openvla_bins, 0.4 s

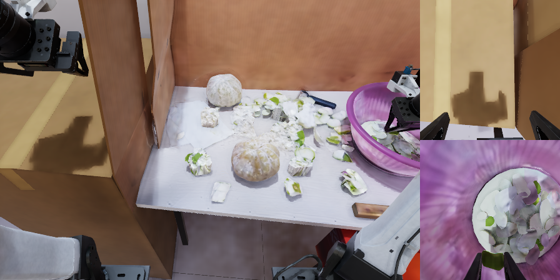R 472 -31 626, -2 45 90, 100 1 2, 27. L -268 -121 423, 0 20 98, 100 2 -1, 95. Camera 568, 0 -64 -76

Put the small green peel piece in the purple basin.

154 140 164 128 129 128 59 128 128 128 128 128 128 255
